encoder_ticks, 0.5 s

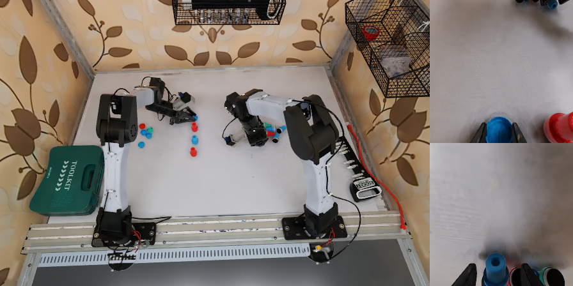R joints 32 120 85 -63 21 -68, 334 -170 21, 8 -37 -93, 98 20 1, 44. L joints -9 142 104 -41 60 77, 460 90 13, -4 -87 -49, -100 4 1, 25. Camera -174 10 831, 52 -1 -85, -3 -100 -1
2407,3412,3018,1330,2287,1274,44,1951,3664,3227,1583,2732,2924,25

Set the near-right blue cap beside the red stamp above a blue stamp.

2407,3428,3016,1336,2281,1280,44,1951,3664,3227,1583,2732,2924,19
